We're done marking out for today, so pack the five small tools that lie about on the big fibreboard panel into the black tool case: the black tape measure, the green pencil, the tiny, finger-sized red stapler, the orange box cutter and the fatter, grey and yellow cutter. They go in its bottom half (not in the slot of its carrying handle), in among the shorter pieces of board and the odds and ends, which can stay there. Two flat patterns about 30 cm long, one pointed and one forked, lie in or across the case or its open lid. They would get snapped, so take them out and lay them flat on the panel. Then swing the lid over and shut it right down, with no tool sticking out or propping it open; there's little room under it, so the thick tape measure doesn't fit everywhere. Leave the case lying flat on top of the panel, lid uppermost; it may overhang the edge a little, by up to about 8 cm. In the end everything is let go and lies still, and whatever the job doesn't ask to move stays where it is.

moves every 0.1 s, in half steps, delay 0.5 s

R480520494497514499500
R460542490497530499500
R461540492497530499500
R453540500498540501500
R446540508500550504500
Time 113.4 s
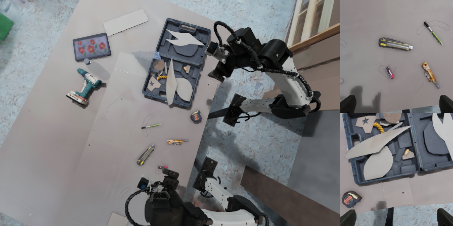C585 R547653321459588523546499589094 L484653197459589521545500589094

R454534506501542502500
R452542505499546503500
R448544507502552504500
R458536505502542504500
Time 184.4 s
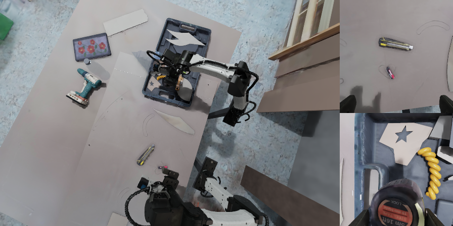C585 R494705319464592484520524595063 L484653197459589521545500589094

R494540505
R495534504
R495534503
R495532503
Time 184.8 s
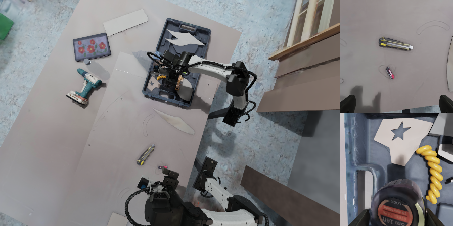C585 R493711320465592484521524595063 L484653197459589521545500589094

R495534503
R496532502
R498526501
R498520501
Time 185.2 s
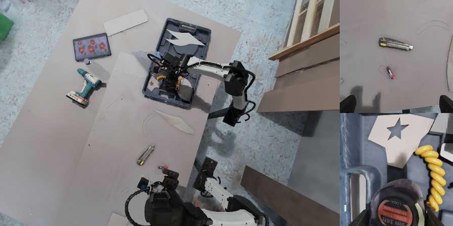C585 R493715320465592485521524595063 L484653197459589521545500589094

R498516501
R498516501
R500516500
R500516500
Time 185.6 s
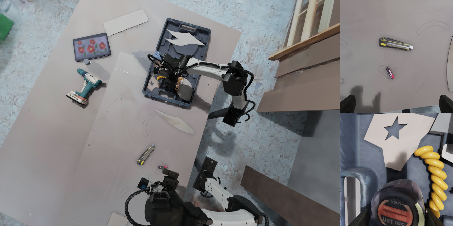C585 R493717320464592485521524595063 L484653197459589521545500589094

R500512500
R498506501
hold
hold
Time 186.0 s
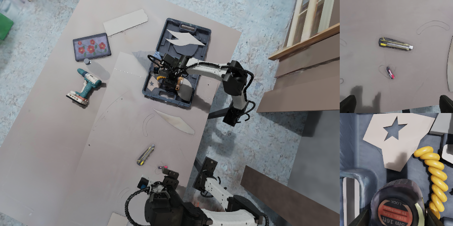C585 R492718320464592485521524595063 L484653197459589521545500589094

hold
hold
hold
R502500499499500498514
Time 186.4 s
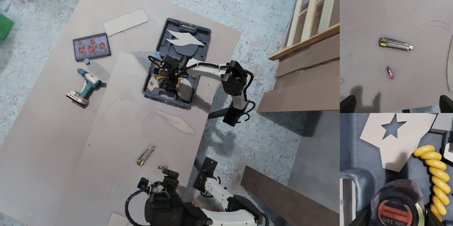C585 R492719320463592485521523595063 L484653197459589521545500589094

R502500499499500498512
R502500499499500498511
hold
hold
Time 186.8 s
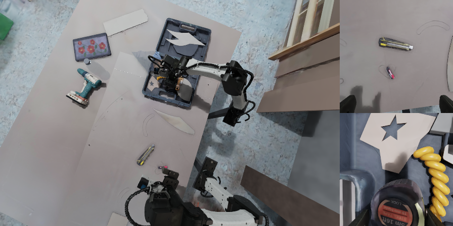C585 R492719320463592485521523595063 L484653197459589521545500589094

hold
hold
hold
R505464502
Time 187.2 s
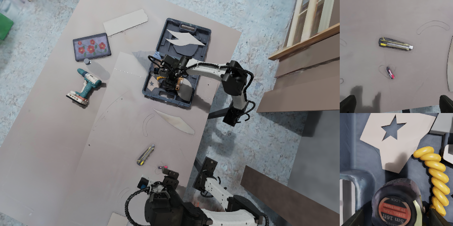C585 R492719320463592485521523595075 L484653197459589521545500589094

R507428506
R524424528503502501500
R545434547504504500500
R559450554505504497500
R563452559509502500500
R557452559512498503500
R556454562513496505500
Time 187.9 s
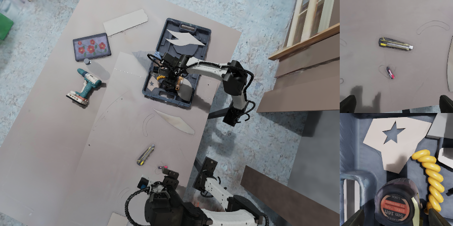C585 R491714323462591487522523595075 L484653197459589521545500589094

R545462538512494503500
R548470539512494501500
R549470543512494503500
R556470553512496503500
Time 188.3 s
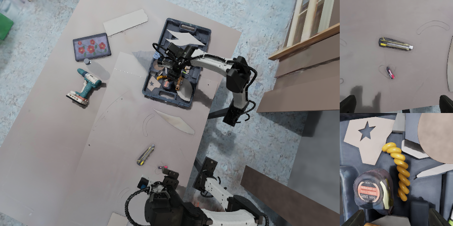C585 R499712334463592490528522593075 L484653197459589521545500589094

R548470539512496501500
R548470539512496501500
R548470541512494501500
R554468552514496502500
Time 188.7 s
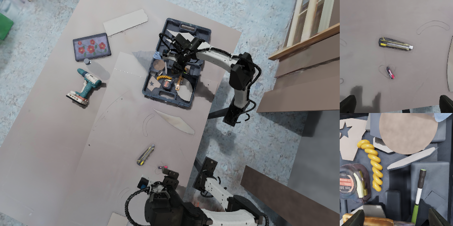C585 R505711343462592493530519594075 L484653197459589521545500589094

R544468541512496501500
R543468544512496501500
R540466547514494502500
R546466560514496502500
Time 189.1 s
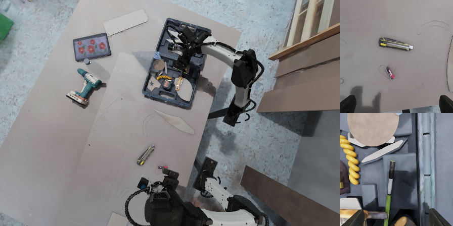C585 R512710353461592497532516593075 L484653197459589521545500589094

R537472545512496501500
R538478548511496499500
R540488547508496498500
R545492558508496498500
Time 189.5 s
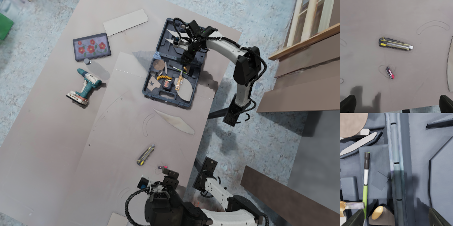C585 R519710362461592501535513593075 L484653197459589521545500589094

R538500542505496497500
R540506543505496496500
R538504544505496496500
R541500554505496497500
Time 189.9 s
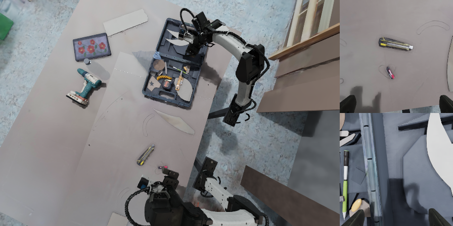C585 R526706371460591507537509593075 L484653197459589521545500589094

R535500541505496497500
R533502533
R525502524501494497500
R519502522501494497500
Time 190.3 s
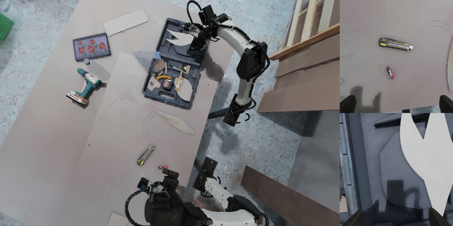C585 R533706381460591512539506592075 L484653197459589521545500589094

R519504517
R517504512501496497500
R515504508
R512504506499494498500
